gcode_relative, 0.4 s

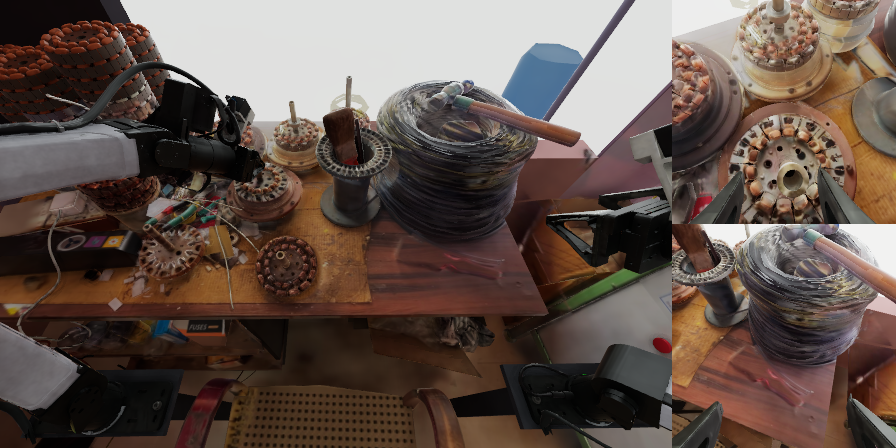R 192 -306 270, 78 25 -57, 32 -95 2, 88. L 436 203 141, 65 -30 -70, -42 -91 0, 51. Camera -26 24 549, 59 -1 -81, -1 -100 1

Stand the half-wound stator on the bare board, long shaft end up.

T1 G91 G1 X-8.0 Y-12.6 Z2.3 A-0.1 B1.5 C-1.6 S91.6
T2 G91 G1 X0.3 Y0.1 Z-0.2 A-0.1 B0.2 C0.0 S50.5
